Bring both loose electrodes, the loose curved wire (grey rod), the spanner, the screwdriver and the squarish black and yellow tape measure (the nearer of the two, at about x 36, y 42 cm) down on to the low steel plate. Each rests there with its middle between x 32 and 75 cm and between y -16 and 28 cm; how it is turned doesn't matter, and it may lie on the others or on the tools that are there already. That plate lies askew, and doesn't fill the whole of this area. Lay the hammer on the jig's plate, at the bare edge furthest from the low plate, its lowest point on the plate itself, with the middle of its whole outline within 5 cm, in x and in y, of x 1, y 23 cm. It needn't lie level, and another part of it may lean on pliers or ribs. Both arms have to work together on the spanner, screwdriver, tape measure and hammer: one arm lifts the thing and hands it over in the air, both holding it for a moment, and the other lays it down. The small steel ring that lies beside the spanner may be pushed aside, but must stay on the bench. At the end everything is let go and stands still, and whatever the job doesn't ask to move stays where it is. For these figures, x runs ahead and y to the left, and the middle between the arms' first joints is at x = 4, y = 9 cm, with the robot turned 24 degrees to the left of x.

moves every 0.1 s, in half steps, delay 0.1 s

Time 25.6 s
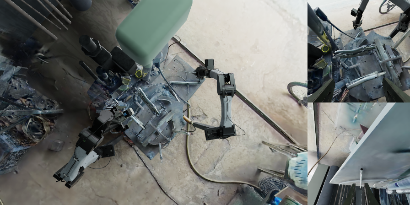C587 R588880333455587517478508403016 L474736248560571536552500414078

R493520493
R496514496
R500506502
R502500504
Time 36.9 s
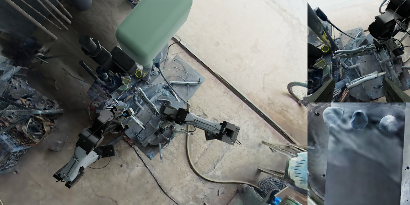C587 R520802236463589473423487563046 L474736248560571536552500414078

R504502502
R504502502
R504502502
R502502502
R502502502
R502502502
R502502502502502496504
R502502502
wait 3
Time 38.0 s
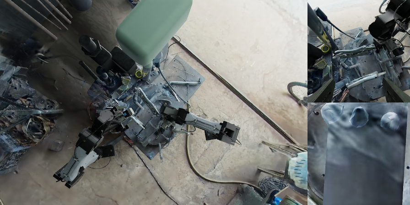C587 R520802236463589474423487563049 L474736248560571536552500414078

hold
R502500500500502498507
R500500500500502498507
hold
hold
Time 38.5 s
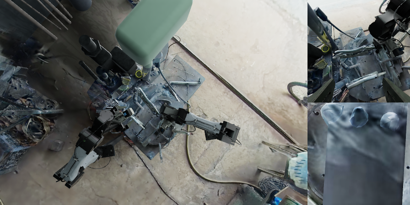C587 R520802236463589474423487563055 L474736248560571536552500414078

hold
hold
R498498502500500500508
R498500502500500500508
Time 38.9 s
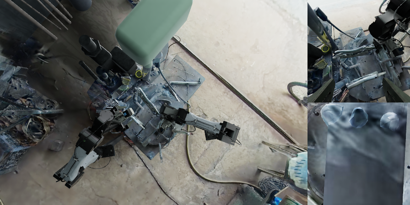C587 R520802236463589474424487564057 L474736248560571536552500414078

hold
hold
hold
hold
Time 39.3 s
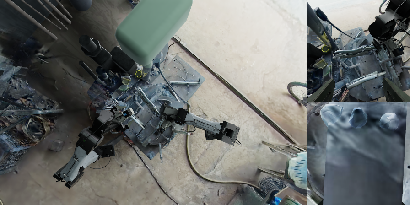C587 R520802236464589474424488564063 L474736248560571536552500414078

R500500500500500500507
R500500500500500500507
hold
hold
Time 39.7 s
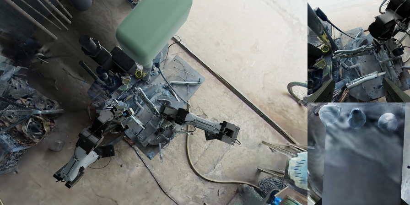C587 R520802236464589474424488564069 L474736248560571536552500414078

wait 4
R500500500500500500496
hold
hold
hold
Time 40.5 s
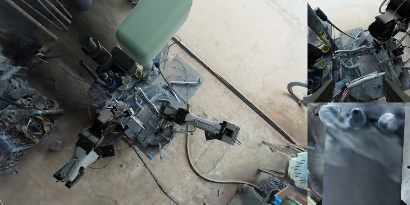C587 R520802236464589474424488564066 L474736248560571536552500414078

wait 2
R500492502502500502500
R498486502502500504500
R498476502503500508500
R496464502505500511500
R505448511505500511500
R514430517503502510500
R520422518493514505500
R515416515483528507500
